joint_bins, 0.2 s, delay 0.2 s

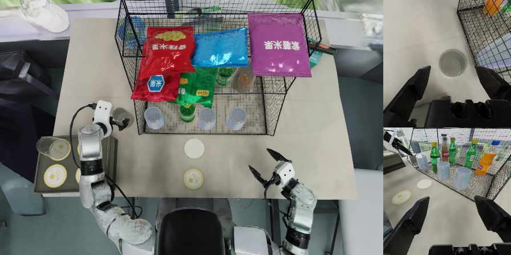R joints 22 -38 -40 -27 35 26 60, 215 -230 116, 74 59 -34, 62 -78 -1, 82. L joints -55 58 -14 29 -27 59 -38, 392 273 84, 61 -20 -76, -29 -96 2, 81. Camera 136 -3 843, 26 0 -96, -3 -100 -1

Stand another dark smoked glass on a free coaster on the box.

128 128 128 128 128 128 128 255 120 121 124 145 134 118 127 147
